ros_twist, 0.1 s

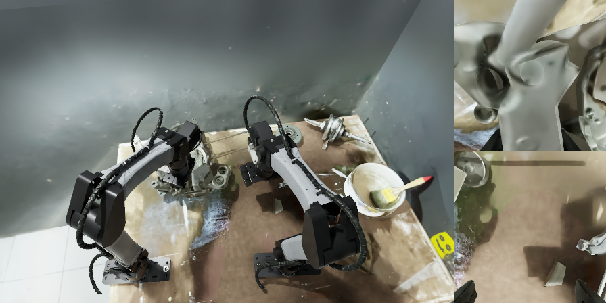R 248 -160 120, 19 5 -98, 25 -97 0, 86. L 255 93 106, 8 2 -100, 93 -36 7, 47. Camera -177 -31 922, 55 -3 -83, -4 -100 1

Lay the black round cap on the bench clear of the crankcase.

right_twist: {linear: {x: 0.000, y: 0.000, z: 0.000}, angular: {x: 0.00, y: 0.00, z: 0.00}}
right_gripper: {position: 0.085}
left_twist: {linear: {x: 0.001, y: -0.004, z: -0.003}, angular: {x: 0.00, y: 0.00, z: 0.00}}
left_gripper: {position: 0.002}
